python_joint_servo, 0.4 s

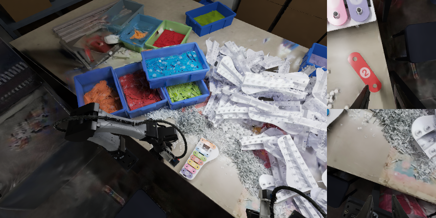R joints -4 45 48 -72 -11 -26, 161 -290 146, 36 16 -92, 40 -91 0, 29. L joints -44 76 37 -37 21 51, 129 99 32, -9 -41 -91, -99 15 3, 38. Camera -8 -3 823, 39 32 -87, 64 -77 0
right.servo_j([-0.071, 0.786, 0.841, -1.262, -0.188, -0.449])
right.gripper.move(0.029)
left.servo_j([-0.774, 1.326, 0.642, -0.640, 0.368, 0.892])
left.gripper.move(0.038)

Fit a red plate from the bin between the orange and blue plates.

right.gripper.move(0.028)
left.servo_j([-0.881, 1.243, 0.623, -0.559, 0.165, 0.381])
